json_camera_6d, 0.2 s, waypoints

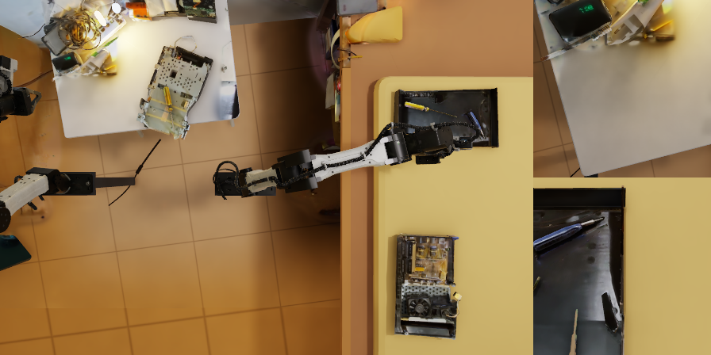R 498 -89 1068, 79 -3 62, 3 100 1, 27. L -646 -227 1038, 15 -42 90, 99 8 -13, 31. Camera 1300, 1 0 -100
{"right": {"position": [0.498, -0.089, 1.068], "rotation": [0.616, -0.010, -0.788, 0.026, 1.000, 0.007], "gripper": 0.027}, "left": {"position": [-0.646, -0.227, 1.038], "rotation": [0.017, -0.906, -0.423, 0.988, 0.079, -0.130], "gripper": 0.031}}

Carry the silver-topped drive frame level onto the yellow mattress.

{"right": {"position": [0.429, -0.084, 1.004], "rotation": [0.574, 0.006, -0.819, -0.055, 0.998, -0.031], "gripper": 0.028}, "left": {"position": [-0.689, -0.247, 1.021], "rotation": [0.080, -0.871, -0.485, 0.996, 0.083, 0.015], "gripper": 0.032}}
